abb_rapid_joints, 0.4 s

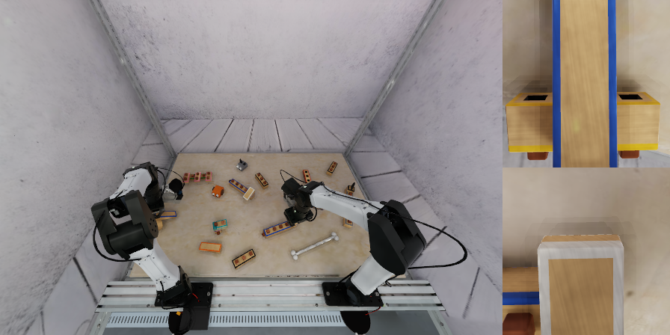R joints 33 101 67 -56 0 13, 260 -137 62, 1 0 -100, 34 -94 1, 56. L joints 25 109 84 -67 -15 87, 293 489 95, -15 22 -96, -88 -47 3, 57. Camera -43 62 784, 65 0 -76, 0 -100 0
T_ROB_R: MoveAbsJ [33.5,100.6,67.3,-55.8,0.0,12.8], vmax, fine, tool0;
T_ROB_R: g_MoveTo 56.2;
T_ROB_L: MoveAbsJ [24.8,108.8,83.7,-67.1,-14.9,86.5], vmax, fine, tool0;
T_ROB_L: g_MoveTo 57.3;

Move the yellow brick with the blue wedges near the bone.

T_ROB_R: MoveAbsJ [28.6,102.1,81.4,-70.9,1.2,-3.4], vmax, fine, tool0;
T_ROB_R: g_MoveTo 57.1;
T_ROB_L: MoveAbsJ [24.8,108.8,83.7,-67.3,-14.9,86.5], vmax, fine, tool0;
